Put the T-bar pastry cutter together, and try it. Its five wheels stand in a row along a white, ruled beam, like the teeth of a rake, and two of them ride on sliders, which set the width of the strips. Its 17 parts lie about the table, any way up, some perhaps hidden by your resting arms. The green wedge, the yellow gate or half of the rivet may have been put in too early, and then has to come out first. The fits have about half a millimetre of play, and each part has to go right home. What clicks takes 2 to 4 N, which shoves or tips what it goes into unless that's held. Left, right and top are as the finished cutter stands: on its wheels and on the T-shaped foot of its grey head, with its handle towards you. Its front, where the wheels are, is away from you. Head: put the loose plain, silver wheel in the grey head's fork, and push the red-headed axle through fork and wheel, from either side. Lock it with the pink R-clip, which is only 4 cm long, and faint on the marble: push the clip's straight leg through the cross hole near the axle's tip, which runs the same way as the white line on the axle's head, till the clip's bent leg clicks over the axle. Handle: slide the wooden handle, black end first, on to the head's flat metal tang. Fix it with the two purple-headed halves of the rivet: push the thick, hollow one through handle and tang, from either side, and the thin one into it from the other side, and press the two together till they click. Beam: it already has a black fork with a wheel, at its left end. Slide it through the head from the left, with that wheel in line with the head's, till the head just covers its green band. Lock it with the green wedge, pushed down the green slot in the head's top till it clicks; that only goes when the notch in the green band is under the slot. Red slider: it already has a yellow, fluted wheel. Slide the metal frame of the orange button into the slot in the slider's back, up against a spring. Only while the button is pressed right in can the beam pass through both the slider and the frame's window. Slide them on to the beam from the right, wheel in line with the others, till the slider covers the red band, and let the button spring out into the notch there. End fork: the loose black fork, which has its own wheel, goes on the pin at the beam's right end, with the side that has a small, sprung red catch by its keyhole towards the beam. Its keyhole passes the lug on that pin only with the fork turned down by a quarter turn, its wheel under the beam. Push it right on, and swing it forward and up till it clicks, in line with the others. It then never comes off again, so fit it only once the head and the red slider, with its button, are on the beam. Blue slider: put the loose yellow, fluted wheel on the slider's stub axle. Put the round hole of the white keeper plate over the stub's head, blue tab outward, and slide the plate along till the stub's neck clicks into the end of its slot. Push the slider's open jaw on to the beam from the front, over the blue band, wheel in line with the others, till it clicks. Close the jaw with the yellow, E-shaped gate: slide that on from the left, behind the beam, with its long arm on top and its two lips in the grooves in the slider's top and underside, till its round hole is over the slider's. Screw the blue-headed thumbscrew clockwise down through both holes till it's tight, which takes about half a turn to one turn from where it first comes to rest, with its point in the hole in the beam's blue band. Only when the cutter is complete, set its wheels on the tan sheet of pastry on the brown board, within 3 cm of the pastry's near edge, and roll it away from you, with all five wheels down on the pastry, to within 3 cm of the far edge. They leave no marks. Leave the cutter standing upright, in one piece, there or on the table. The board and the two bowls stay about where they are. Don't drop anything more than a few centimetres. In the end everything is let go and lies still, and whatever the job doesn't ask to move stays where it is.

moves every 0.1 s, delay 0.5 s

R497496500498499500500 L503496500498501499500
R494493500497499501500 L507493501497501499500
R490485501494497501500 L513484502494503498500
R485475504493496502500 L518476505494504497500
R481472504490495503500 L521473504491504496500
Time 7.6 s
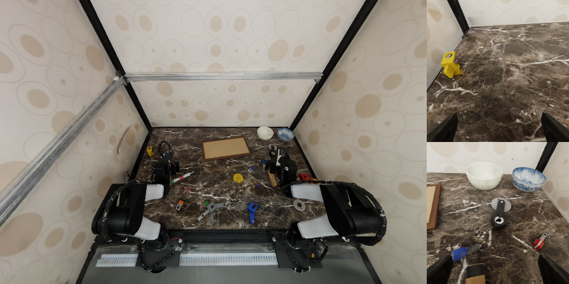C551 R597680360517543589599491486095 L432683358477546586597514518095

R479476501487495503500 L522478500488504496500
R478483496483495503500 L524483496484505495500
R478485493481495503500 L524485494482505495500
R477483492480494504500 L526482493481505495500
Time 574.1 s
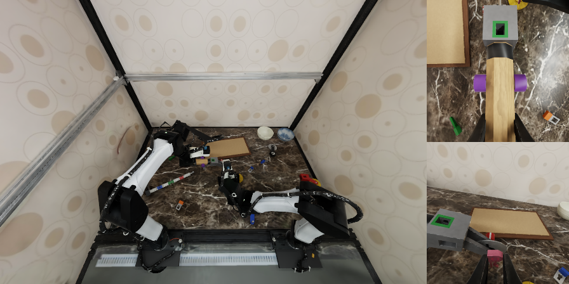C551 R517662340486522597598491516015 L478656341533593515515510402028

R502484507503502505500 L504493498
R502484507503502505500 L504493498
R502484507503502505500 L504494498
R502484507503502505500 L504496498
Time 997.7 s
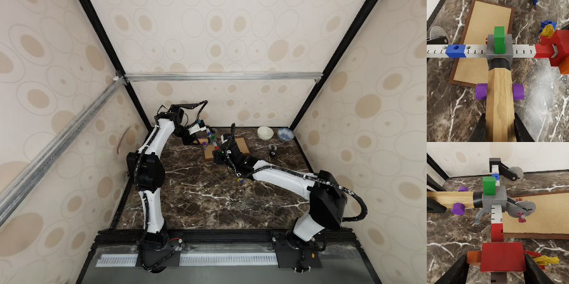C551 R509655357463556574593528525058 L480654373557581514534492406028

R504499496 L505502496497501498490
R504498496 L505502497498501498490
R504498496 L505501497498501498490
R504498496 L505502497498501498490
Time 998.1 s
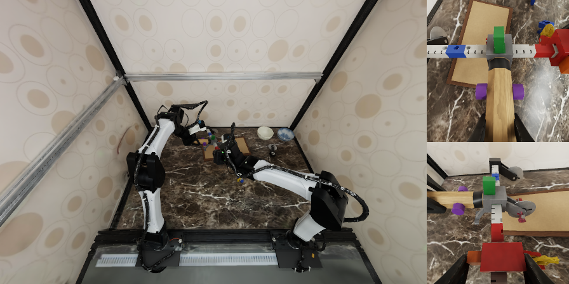C551 R509655356464557574593528525058 L481654372558581513533492406028

R504499496 L505501497498501498490
R504498496 L505502497498501498490
R504498496 L505502497498501498490
R504498496 L505501497498501498490
R504498496499501498508 L505502497498501498490
R504498496 L504502497498501498490
R504498496 L505501497498501498490
R504498497 L504502497498501498490
R504498497 L504502497498501498490
R503498497 L504502497498501498490
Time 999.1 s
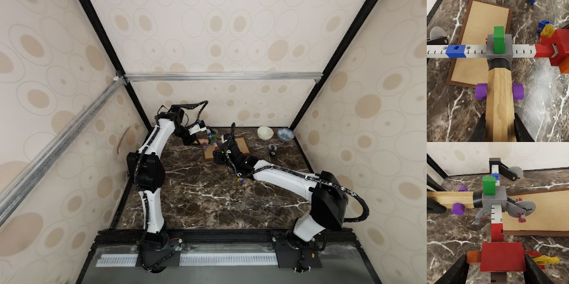C551 R509655356464557574593528524058 L481654372558581513533492406028

R503498497 L504502497498501498490
R503498497 L504502497498501498490
R503498497 L503502497498501498490
R503498497 L503501497498501498490
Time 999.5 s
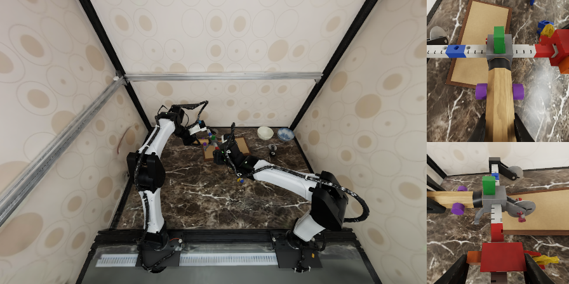C551 R509655356464558573593527524058 L481654372558581513533492406028

R503498497 L503501497498501498490
R503498497 L503501497498501498490
R503498497 L503502497498501498490
R503498497 L503502497498500498490
R502499498 L502502498
L501502499
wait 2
R501498500
R501498500
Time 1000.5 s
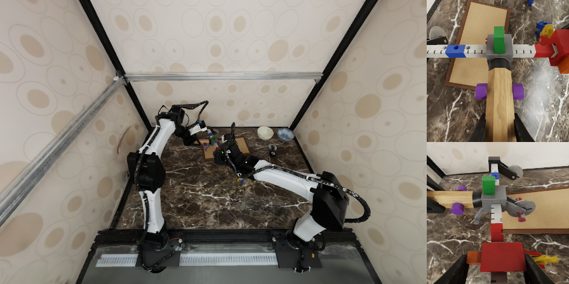C551 R510655355465559573594526523058 L482655371558580512532490406028

hold
hold
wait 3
R500500498
R500500496
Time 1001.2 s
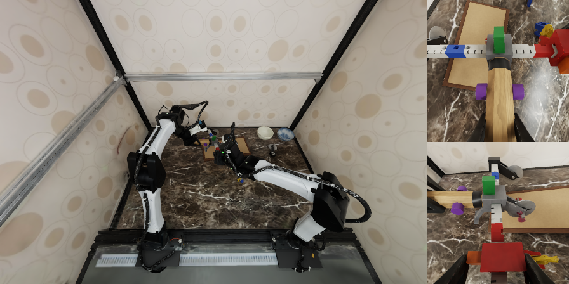C551 R510655355466559573594526523058 L482655371559580512533489406028

R500500495502499501500
R501500493
R500501494 L498501501
R498500496 L496501502
R497500497 L495501504
R497500497 L495501504
R497501497 L495501504
R497501497 L495501504
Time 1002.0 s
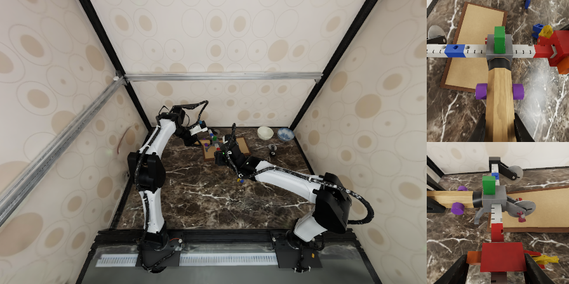C551 R511654354466558574594525523058 L483654370560579510532488406028

R497501498 L495501504
R497501497 L495501504
R497500497 L495501504
R497500497 L495501504
R497501497 L496501503
R497501497 L496501503
R497501498 L496501503
R497501497 L496501503
R497501497 L496501503
R497500501 L496501503
R497500504502499502500 L496501503
R495501508503499502500 L496501503
R494501511503498503500 L496501503
R494502510503499503500 L497501503
R494503512502499503500 L498501502
R494503513502499503500
R494503513502499503500
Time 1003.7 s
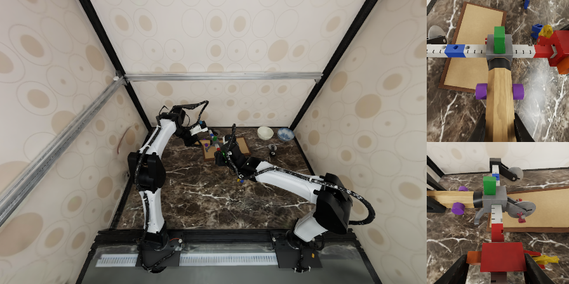C551 R511654354466558574594525524059 L483654370560579510532488406028

R494503514501499503500 L500502498
R493503515 L501502497
R494503513 L501502496
R495503511 L502502494497501501490
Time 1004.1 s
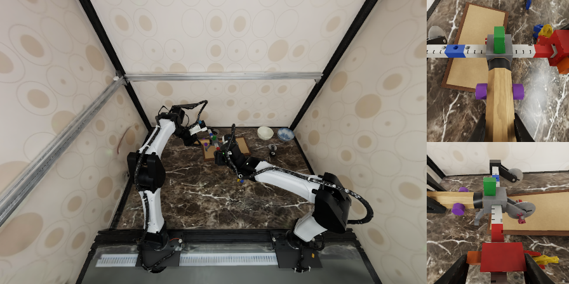C551 R511654356466556575594524525059 L482654372560579512533489406028

R496503509 L504502493497502501490
R496503509 L504502493497502501490
R496503509 L504502493497502501490
R497502508 L504501492497502501490
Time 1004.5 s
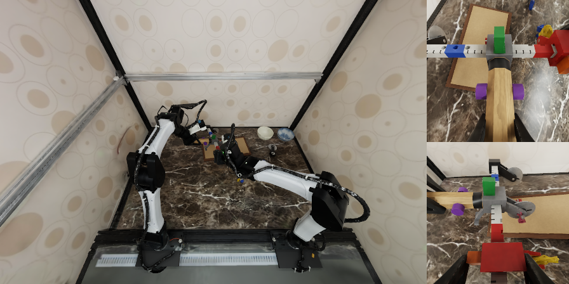C551 R510654358465555575594525525059 L481654373560579514534491406028

R498500508 L505500492497502500490
R498499507 L506499491497502500490
R499498507 L506498491497502500490
R499498506 L506498491497503500490
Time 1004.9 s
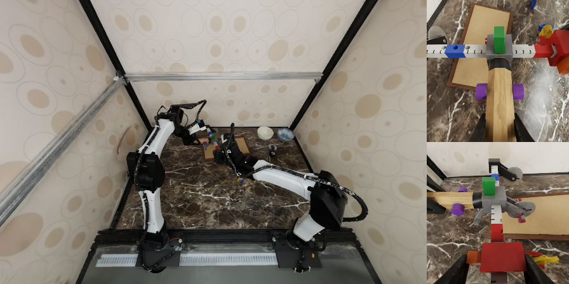C551 R509655358464556575593525526059 L481655373560579514534491406028

R499498506 L506498491497503500490
R499498506 L506498491497503500490
R499498506 L506499491497503500490
R499498505 L506499490497503500490
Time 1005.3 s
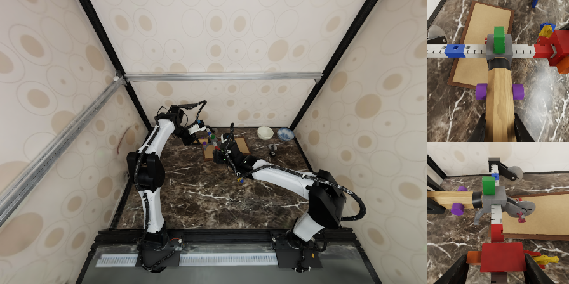C551 R509656358464556574593526526059 L480655374559579514534491407028

R499498505 L506499490497502499490
R499498504 L506499490497503499490
R499498504 L506499490497503499490
R499498504 L506499490497503499490
R499498504 L506499490497503499490
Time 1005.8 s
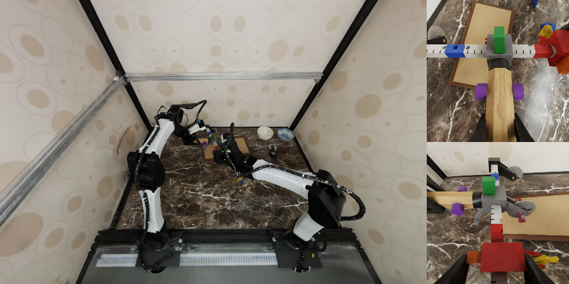C551 R509656359464556575593526526059 L480655374559580514534491407028

R499498504 L506499490497503499490
R499498504 L506499490497502499490
R499498504 L506499490497503499490
R499498504 L506499490497503499490
R499498504 L506499490497503499490
R499498504 L506499490497503499490
R499498504 L506499490497503499490
R499498504 L506499490497503499490
R499498504 L506499490497503499490
R499498504 L506499489497503499490
R499498504 L506499490497503499490
R499498504 L506499490497502499490
R499498504 L506499490497503499490
R499498504 L506499490497503499490
R499498504 L506499490497503499490
R499498504 L506499490497503499490
R499498504 L506499490497503499490
R499498504 L506499490497503499490
R499498504 L506499490497503499490
R499498504 L506499489497503499490
R499498504 L506499490497503499490
R499498504 L506499490497503499490
R499498504 L506499490497503499490
R499498504 L506499490497503499490
R499498504 L506499490497503499490
R499498504 L506499490497503499490
R499498504 L506499490497503499490
R499498504 L506499490497503499490
R499498504 L506499490497503499490
R499498504 L506499490497503499490
R499498504 L506499490497503499490
R499498504 L506499490497503499490
R499498504 L506499490497503499490
R499498504 L506499490497503499490
R499498504 L506499490497503499490
R499498504 L506499490497503499490
R498496505 L507499488496503499490
R497494506503500503500 L508499487496503498490
R496492507503500504500 L509499485495504497490
R494489508504500505500 L510500483494504497490
R493488508505499506500 L510500484494504497490
R493486509505499506500 L510499484494504497490
R495488508504500505500 L510499484494504497490
R498490508504502504500 L510499484494504497490
R502494505502503501500 L510499486495504497490
R505499503501503499500 L509498490497504497490
R504499501 L507498495499503497490
R502501499499500500500 L502499501
R499497500500500501500 L502499501
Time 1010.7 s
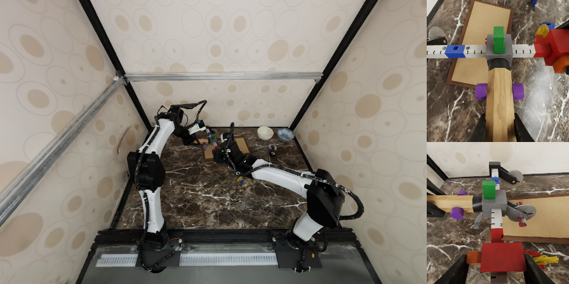C551 R508655360463555575593527526059 L481655372559580512534489407028

R497495500501499503500 L502499501
R496494501501499503500 L502499501
R495492501502499504500 L502499501
R494490502503499505500 L502499501
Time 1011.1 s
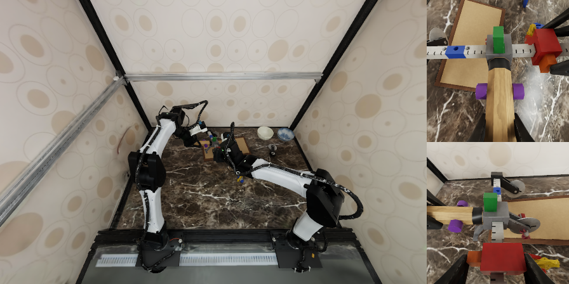C551 R509655361464554576593526526058 L482655370560579508532485407028

R496493502502499503500 L502499501
R498495501501500502500 L502499501
R498495501
R498495500
R497495500
R497496499 L498501502
R496498496 L494503507502497503490
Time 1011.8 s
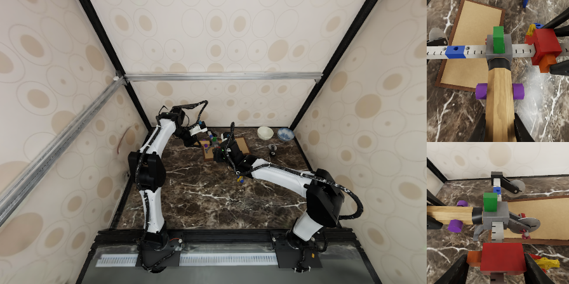C551 R509655361464554576593526525058 L483655370561579508531485406028

R495499494 L491504510503496504490
R494499494 L491504510503496505490
R494499494 L491504510503496505490
R494499494 L490504510503496505490
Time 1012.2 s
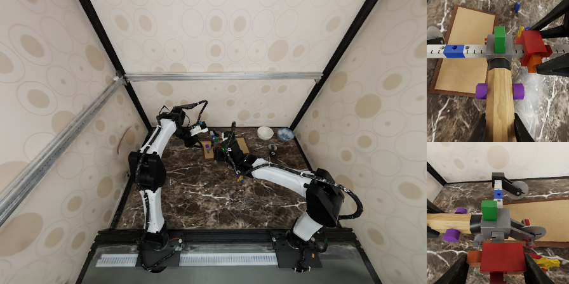C551 R510654362465552578593527524058 L485654367565576504527482405028

R495499494 L490504510503496505490
R495499494 L491504510503496505490
R495499494 L491504510503496505490
R495499494 L490504510503496505490
R495499494 L490504510503496505490
R496497497500498501500 L491503513502496504490
R496496501501499502500 L492503515501496504490
R499496502502500501500 L492502518500496503490
R502497503502502500500 L493501520500496503490
R502500499500501499500 L492502517501496503490
R501505495498499497500 L490502513501495504490
R496505492497496499500 L488503511500494504490
R493505491496495500500 L488503511500494504490
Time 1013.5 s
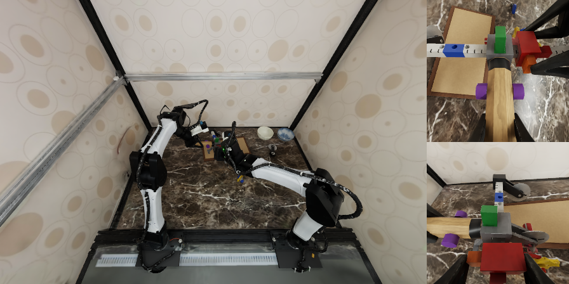C551 R510654363465552578593527523058 L486654368565576502526480405028

R492502492498495501500 L488503511500493504490
R491499494499495501500 L488503511501493504490
R491498494500496502500 L488503511501493504490
R493499495499497501500 L488503511501493504490
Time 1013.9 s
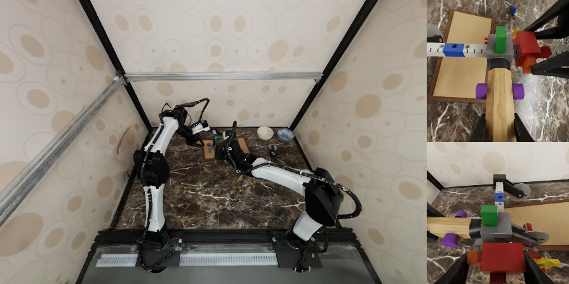C551 R511654364467551580594527522058 L487653370565576501524481405028

R496500495499498500500 L488503511501493504490
R495501494 L488503511501493504490
R495502494498497500500 L488503511501493504490
R495502494498497500500 L489503510501494504490
R495502494498497500500 L491503509500494504490
R495502493498497500500 L491503508500495504490
R495501493498497500500 L491503508500495503490
R495501494499497500500 L491503508500495503490
R495501494499497500500 L491503508501495503490
R495502494498497500500 L491503508500495504490
R495501494498497500500 L491503508500495504490
R495501493498497500500 L491503508500495503490
R495501493499497500500 L491503508501495503490
R495501494499497500500 L491503508501495503490
R495502494499497500500 L491503508500495504490
R495501494499497500500 L491503508500495504490
R495501494499497500500 L491502508501495503490
R497501496499498500528 L494502507501496503490
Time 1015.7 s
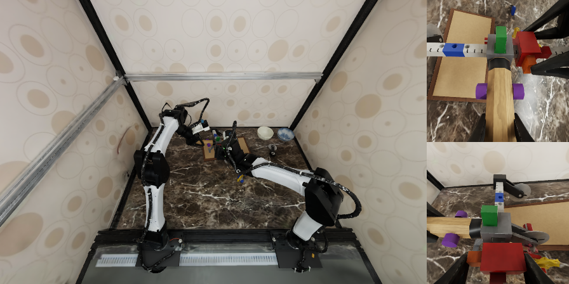C551 R511654364467551579594527522058 L487654370565576501524480405028

R499500499500499500528 L496501504500498502490
R501502499499500499516 L497501503
R502507497498500498500 L498500504
R502509496497499497500 L498499505504501500490
R501510495497499497500 L498499506504501500490
R501510495497499497500 L498499506504501500490
R501510495497499497500 L498499505504501500490
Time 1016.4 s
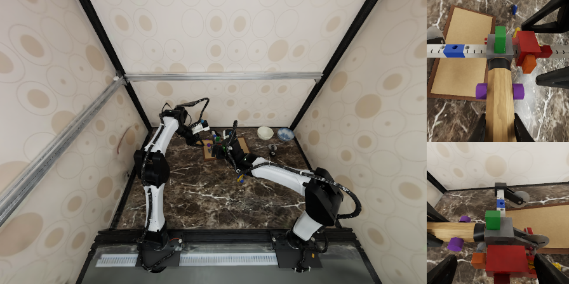C551 R510652365466548581593528522086 L487654369565576500526477406028

R501510495496499497500 L498499505504501500490
R501510495496498497500 L498499505504501500490
R500510494496498497500 L498499505504501500490
R500512494496498497500 L498499505504501500490
R500512493496498497500 L498499505504501500490
R500512493496498497500 L498499505504501500490
R500512493496498497500 L498499505504501500490
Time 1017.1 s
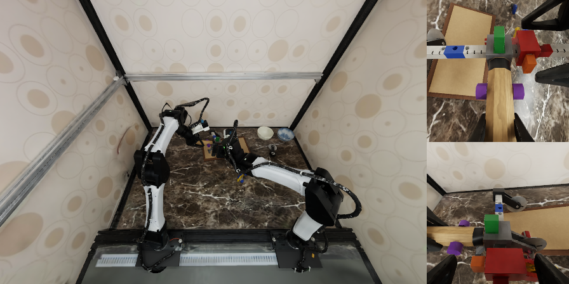C551 R511651366467548582594528521086 L487654369565576500527477406028

R500512493496498497500 L499499504503501500490
R500512493496498497500 L499499503
R500512493496498497500 L500499502
R500512493496498497500 L500499502
R499511494497498498500 L500499502
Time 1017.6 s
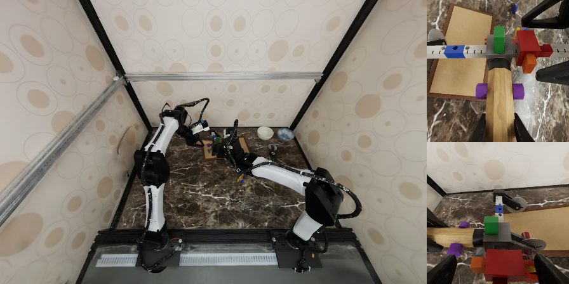C551 R511651366467548582594528521086 L486654370565576500526478406028

R499509495497498498500 L500499502
R499508496 L500499502
R499507496 L500499502
R499507496 L500499502
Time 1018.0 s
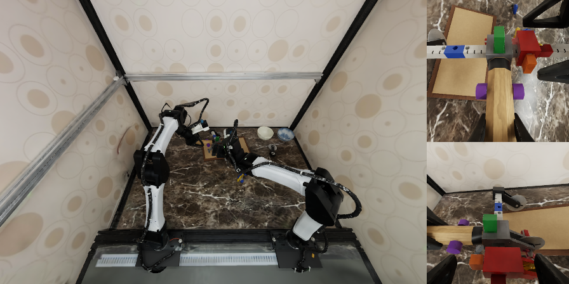C551 R511652366468549581594528521086 L486654370565576501526479406028

R499506496 L500499502
R499506496 L500499502
R498505496
R498505496
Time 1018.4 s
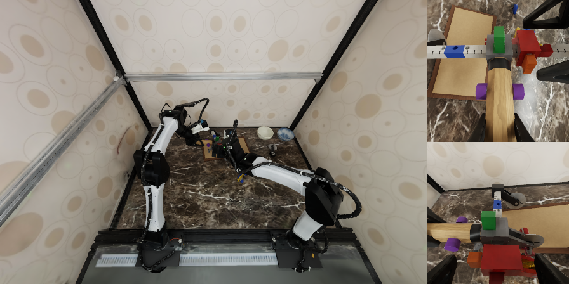C551 R511652365468550580594527521086 L486654370565576501526479406028

R499505497
R499505497
R499505497
R498505496
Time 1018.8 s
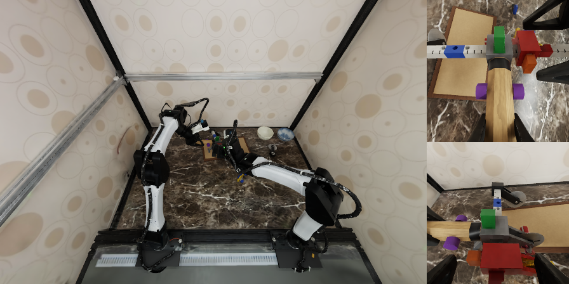C551 R511652365468550580594527521086 L486654370565576501525480405028

R498505496
R498506497495498499495
R498506498491497499495
R497506499488496500495
R497505501486496500495
R498507500485497500500
R498509498484497500500
R498510496484496500500
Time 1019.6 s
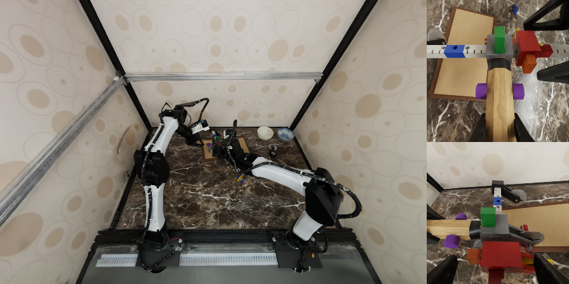C551 R511653365467552579594526521082 L486654370565576501525480405028

R499511496483496500500
R499510495487497500500
R500508494491498500500
R500508493494499500500
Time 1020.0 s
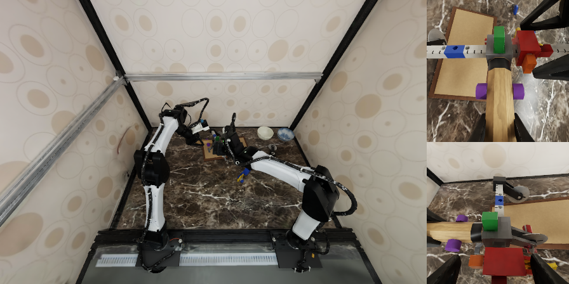C551 R510652367465560572593529521077 L486654370565576501525480405028

R499505495496499500500
R499503497
R499502498
R499502499
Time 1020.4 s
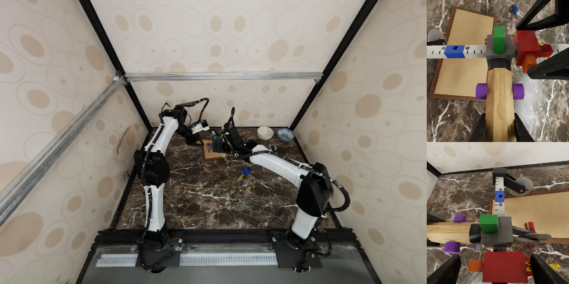C551 R510653367464568564593531520077 L486654370565576501525480405028

R499501499
hold
hold
hold
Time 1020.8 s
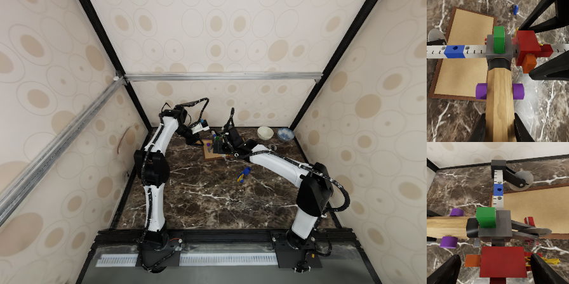C551 R510654366464569562593531520077 L486654370565576501525480405028

hold
hold
hold
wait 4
R499500500500500500495
